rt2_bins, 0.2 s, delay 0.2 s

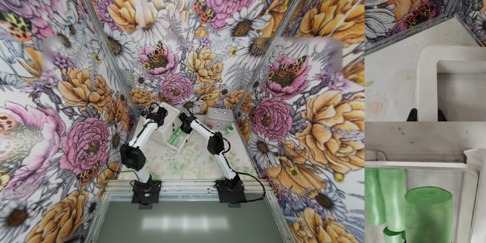R 433 21 97, 26 13 -96, -49 -84 -24, 25. L 387 306 261, 44 59 -68, 85 -51 11, 17. Camera -128 55 901, 65 -1 -76, -1 -100 1

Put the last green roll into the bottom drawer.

0 131 131 120 128 128 128 227 128 128 128 128 128 128 247
